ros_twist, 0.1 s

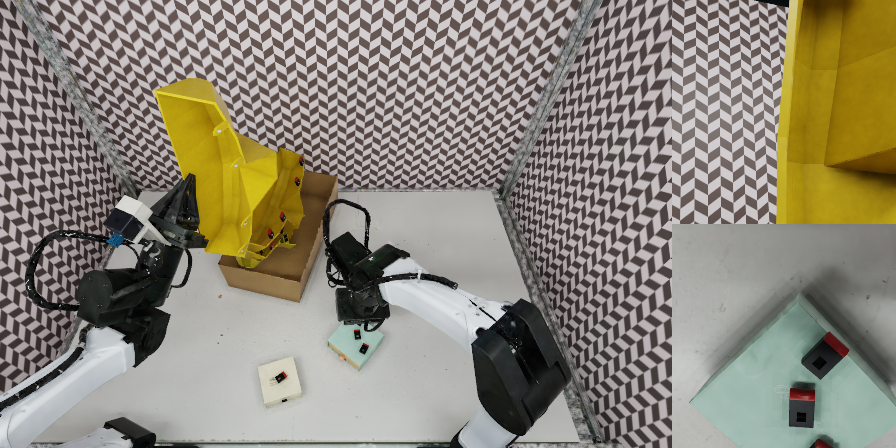R 263 -98 109, 16 12 -98, 10 -99 -10, 28. L 307 166 463, 69 -36 63, -41 -91 -7, 3. Camera -117 -60 870, 64 1 -77, 0 -100 0

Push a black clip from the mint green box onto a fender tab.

right_twist: {linear: {x: 0.000, y: 0.000, z: 0.000}, angular: {x: 0.00, y: 0.00, z: 0.00}}
right_gripper: {position: 0.028}
left_twist: {linear: {x: 0.000, y: 0.000, z: 0.000}, angular: {x: -0.02, y: -0.01, z: -0.02}}
left_gripper: {position: 0.000}
